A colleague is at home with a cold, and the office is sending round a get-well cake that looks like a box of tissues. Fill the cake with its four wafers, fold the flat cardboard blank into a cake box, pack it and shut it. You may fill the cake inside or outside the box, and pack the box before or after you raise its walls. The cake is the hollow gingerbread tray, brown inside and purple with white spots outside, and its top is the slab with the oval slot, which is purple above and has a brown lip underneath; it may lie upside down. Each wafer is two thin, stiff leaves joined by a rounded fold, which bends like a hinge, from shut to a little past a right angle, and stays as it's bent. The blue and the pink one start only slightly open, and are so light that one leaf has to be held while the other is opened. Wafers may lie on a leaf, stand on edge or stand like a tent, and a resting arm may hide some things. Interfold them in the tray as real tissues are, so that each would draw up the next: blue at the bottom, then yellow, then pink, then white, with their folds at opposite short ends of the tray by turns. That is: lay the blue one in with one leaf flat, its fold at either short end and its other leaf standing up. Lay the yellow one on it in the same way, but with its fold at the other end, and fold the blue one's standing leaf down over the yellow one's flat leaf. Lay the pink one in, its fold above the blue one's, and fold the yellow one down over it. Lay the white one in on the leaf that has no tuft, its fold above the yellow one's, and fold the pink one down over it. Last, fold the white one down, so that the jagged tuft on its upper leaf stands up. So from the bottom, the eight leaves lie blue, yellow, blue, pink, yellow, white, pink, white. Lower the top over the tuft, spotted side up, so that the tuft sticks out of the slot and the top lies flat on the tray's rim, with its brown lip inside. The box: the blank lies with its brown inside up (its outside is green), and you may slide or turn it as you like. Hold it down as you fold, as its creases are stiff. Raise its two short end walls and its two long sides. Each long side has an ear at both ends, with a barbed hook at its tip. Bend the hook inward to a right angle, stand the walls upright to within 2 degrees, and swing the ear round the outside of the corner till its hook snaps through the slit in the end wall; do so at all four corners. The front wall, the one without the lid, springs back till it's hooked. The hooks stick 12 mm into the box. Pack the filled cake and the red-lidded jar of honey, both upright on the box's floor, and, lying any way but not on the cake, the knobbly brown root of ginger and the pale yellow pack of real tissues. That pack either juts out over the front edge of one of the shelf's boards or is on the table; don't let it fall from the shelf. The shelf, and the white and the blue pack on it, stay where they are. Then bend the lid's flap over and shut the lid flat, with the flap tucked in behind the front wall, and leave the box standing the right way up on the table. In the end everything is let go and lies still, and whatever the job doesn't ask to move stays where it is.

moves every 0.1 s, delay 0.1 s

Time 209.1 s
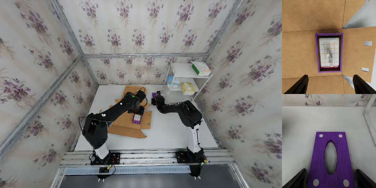C550 R542694398498553585600502502082 L491667342509597523597496475082

R500500500500501500490 L495438485516515485500
R500485499500500500490 L493446482515516487500
R499470498500499500490 L493450481516517488500
R493452492500493499495 L492453478517518489500
R487435487501486499495 L492454476518519489500
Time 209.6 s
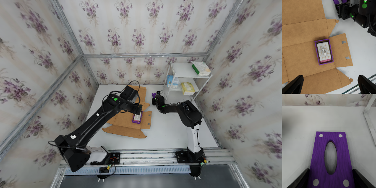C550 R542693398498554584600501502072 L489641336532585541590486459092

R480427482503480500495 L493456475519519490500
R476432477503476499505 L494458475520520491500
R477449469501473497500 L496461475521520492500
R477463463500472495500 L496464476521521493500
R479471458499471494500 L498468476522521495500
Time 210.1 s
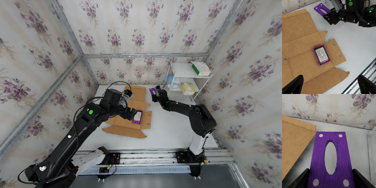C550 R535669393478550584597500526072 L484623325550570551579489439092

R479471457500471495500 L499470477523522496500
R479469455502471496500 L502475478523523497500
R479470453503471497500 L504478480523523498500
R481474451503470497500 L508485484522524500500
R482477450503470497500 L511489487522525502500
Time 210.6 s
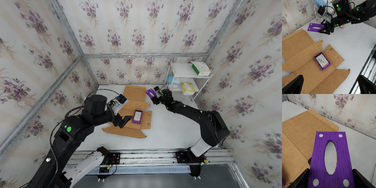C550 R528659379453550573582494557072 L481613315565555553561505421092

R483480448503470497500 L515497494520527504500
R483482445503470497500 L517503499520528505500
R485485444503470498500 L521514508516529506500
R486487443502470499500 L525525516512530507500
R488490441502469499500 L527535524507530506500
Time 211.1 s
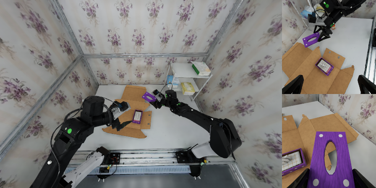C550 R524653365435549558561489579072 L483616313573553544539521410092

R488491439502469500500 L526542527503529504500
R490493438502469501500 L522539523501525501500
R491494437502469502500 L519535519501522499500
R493495440501471503500 L515523512502518496500
R494496442500472504500 L513518510502515495500
